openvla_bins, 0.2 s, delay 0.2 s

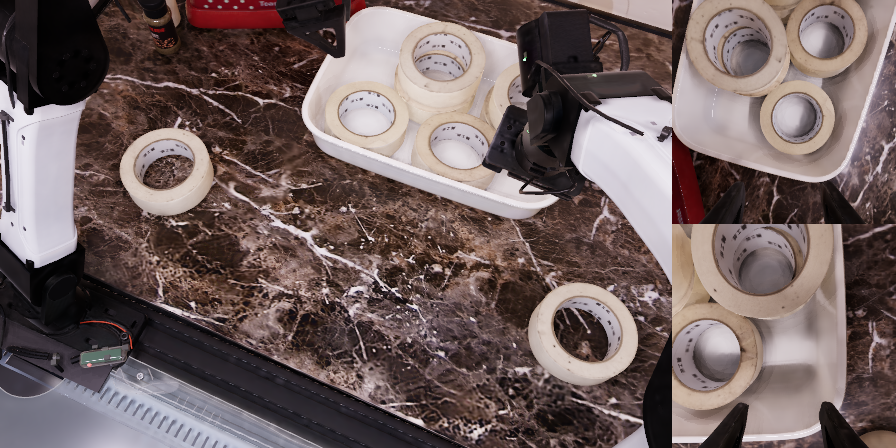R 228 -69 716, 15 8 99, 90 40 -17, 50. L 3 -233 730, 37 46 81, -12 88 -45, 51. Camera 717, 0 -45 -89

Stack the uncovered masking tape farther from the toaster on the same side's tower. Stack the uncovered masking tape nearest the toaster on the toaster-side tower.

123 120 133 128 128 128 144 138 131 138 127 128 129 146
